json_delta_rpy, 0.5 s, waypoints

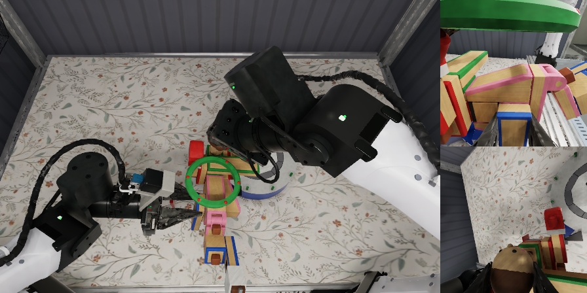R 269 -9 272, 42 47 -78, -20 -79 -58, 41. L 168 37 200, -1 -99 -13, -100 0 4, 31. Camera 3 4 709, 49 -2 -87, -1 -100 2

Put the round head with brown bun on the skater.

{"right": {"position": {"x": -0.1, "y": 1.2, "z": -4.5}, "rotation": {"roll": 0.5, "pitch": 0.3, "yaw": -0.1}, "grip": 0.00}, "left": {"position": {"x": 0.1, "y": 0.0, "z": -0.1}, "rotation": {"roll": 0.3, "pitch": -0.4, "yaw": 0.1}, "grip": 0.00}}
